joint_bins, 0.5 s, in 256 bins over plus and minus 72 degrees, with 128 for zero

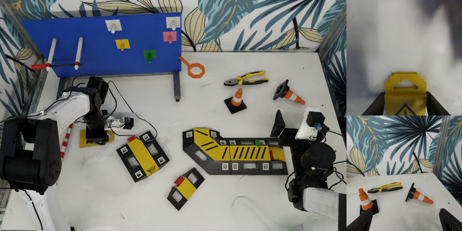R joints -8 82 12 66 -3 1, 366 -343 160, 99 -7 -8, -8 -100 -2, 91. L joints -7 118 80 -52 -3 76, 371 268 14, -1 6 -100, -99 -11 0, 54. Camera -10 -2 861, 48 2 -88, 1 -100 -2

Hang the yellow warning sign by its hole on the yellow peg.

128 128 128 128 128 128 255 123 109 128 143 119 99 116
